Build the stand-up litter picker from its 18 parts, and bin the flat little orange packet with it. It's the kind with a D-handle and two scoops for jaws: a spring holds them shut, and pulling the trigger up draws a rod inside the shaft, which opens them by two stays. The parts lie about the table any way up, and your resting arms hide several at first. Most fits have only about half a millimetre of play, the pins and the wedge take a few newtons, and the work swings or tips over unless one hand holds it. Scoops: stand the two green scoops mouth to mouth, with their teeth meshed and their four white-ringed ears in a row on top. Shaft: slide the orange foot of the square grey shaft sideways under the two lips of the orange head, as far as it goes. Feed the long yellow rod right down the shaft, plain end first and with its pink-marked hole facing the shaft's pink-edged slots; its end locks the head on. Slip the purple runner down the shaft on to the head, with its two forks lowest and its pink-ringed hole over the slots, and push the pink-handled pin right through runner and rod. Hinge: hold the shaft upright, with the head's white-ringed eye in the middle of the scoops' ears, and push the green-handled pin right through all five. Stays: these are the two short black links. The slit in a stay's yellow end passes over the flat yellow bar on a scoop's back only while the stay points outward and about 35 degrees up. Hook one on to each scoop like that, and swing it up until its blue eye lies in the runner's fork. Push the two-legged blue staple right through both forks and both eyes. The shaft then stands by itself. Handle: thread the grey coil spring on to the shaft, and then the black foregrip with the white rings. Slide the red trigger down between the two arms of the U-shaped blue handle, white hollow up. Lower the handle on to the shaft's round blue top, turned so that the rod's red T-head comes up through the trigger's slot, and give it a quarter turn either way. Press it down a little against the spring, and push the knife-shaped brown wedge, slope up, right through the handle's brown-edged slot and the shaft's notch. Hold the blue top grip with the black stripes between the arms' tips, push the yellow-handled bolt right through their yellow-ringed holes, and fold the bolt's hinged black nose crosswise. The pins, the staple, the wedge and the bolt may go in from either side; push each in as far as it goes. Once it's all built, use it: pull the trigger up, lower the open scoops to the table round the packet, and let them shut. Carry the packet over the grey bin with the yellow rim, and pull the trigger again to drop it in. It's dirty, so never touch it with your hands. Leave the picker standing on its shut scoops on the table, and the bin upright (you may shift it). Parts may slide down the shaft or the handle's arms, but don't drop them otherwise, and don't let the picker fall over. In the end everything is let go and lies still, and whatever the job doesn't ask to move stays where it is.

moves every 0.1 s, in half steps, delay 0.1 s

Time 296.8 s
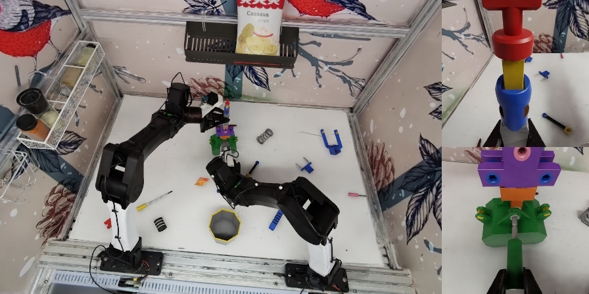C558 R508716373496550586600498506015 L509676392596526512510509401018

R508498520508504506490 L518516449468516498490
R507498519508504506490 L518516449468516498490
R508496517506504506490 L517516448468516498490
R508496517506504506490 L515516449468516498490
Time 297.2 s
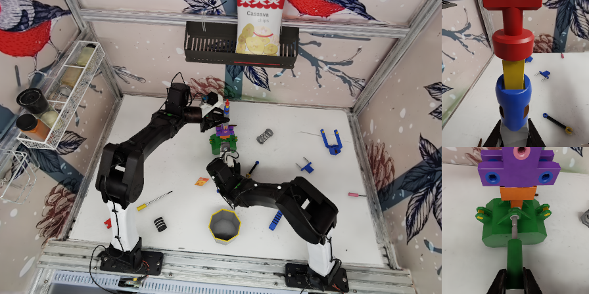C558 R508717373496549587600498505015 L509676392596526512510510401018

R508496517503504506490 L515516449468516498490
R508494517501504504490 L515516449468516498490
R508492517499504504490 L515516449468516498490
R508492517497504506490 L515516449468516498490
R508492517497502506490 L515516449468516498490
R510494516497502506490 L515516449468516498490
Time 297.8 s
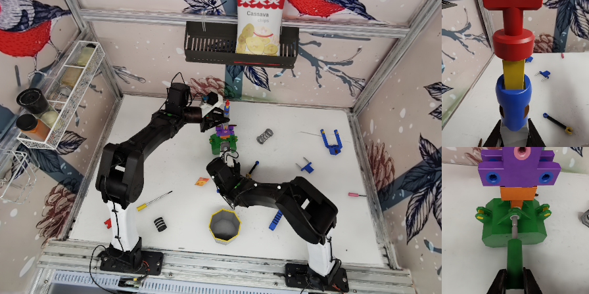C558 R508716373497549587600497505015 L509676392596526512510510401018

R511492517499504504490 L515516449468516498490
R511492517499504504490 L515516449468516498490
R511492517500504506490 L515516449466516496490
R511492517500504506490 L515516449468516498490
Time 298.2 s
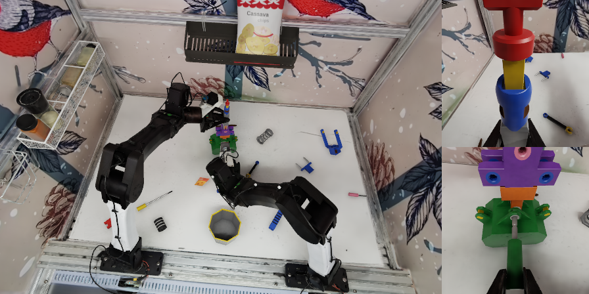C558 R508716373497549587600497505015 L509676392596526512510510401018

R511492517500504506490 L515516449468516498490
R511492517500504506490 L515516449468516498490
R511492517498504507490 L515516449468516498490
R511492517498504507490 L515516449468516498490
R511492517500504506490 L515516449468516498490
R511492517500504506490 L515516449468516498490
R511492517500504506490 L515516449468516498490
R500500500500500500490 L500500500500500500490
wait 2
L501502496
R504496507497502503490 L506508477489506500490
R505494511496502504490 L511514462480510500490
R507492516494502506490 L515516452475512499490
R510490519493504507490 L518518444470516498490
R510490519494504508490 L518520441470516498490
